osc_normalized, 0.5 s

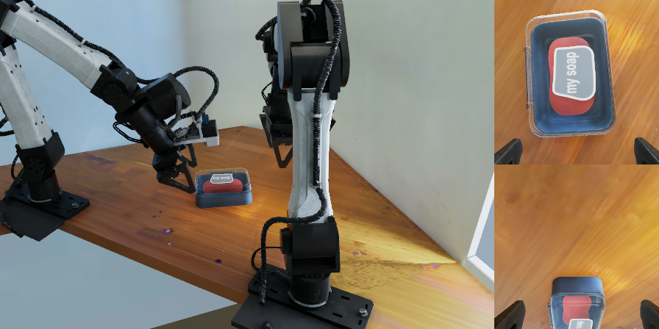R 273 -126 101, -8 5 -100, -79 -61 3, 93. L 158 26 63, 31 -42 -86, -85 -52 -6, 94. Camera -513 -475 571, 76 41 -50, 47 -88 -1

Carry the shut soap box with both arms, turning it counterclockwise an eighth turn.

[-0.075, 0.125, -0.160, -0.002, 0.002, -0.033, -0.99, -0.060, 0.129, -0.067, -0.230, -0.089, -0.002, -1.00]
